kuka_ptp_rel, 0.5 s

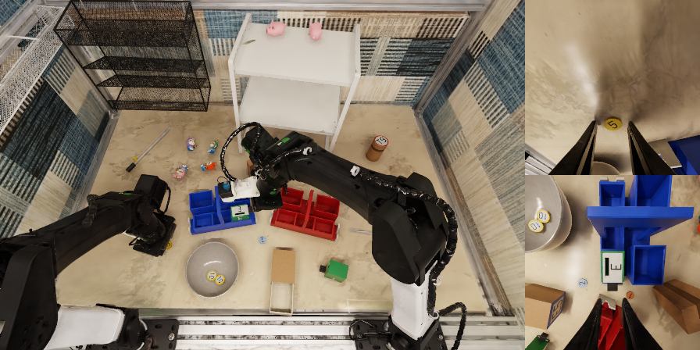R joints 42 118 97 -57 -16 -57, 301 24 96, -5 33 -94, 99 17 1, 28. L joints -8 86 41 -43 0 -83, 219 274 18, 1 0 -100, 97 -26 1, 38. Camera -2 0 744, 52 1 -86, 0 -100 -1

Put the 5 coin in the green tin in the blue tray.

R: GRIP(27.9)
L: PTP_REL {A1 0.12, A2 0.97, A3 -0.71, A4 0.77, A5 0.21, A6 -0.19}
L: GRIP(37.2)
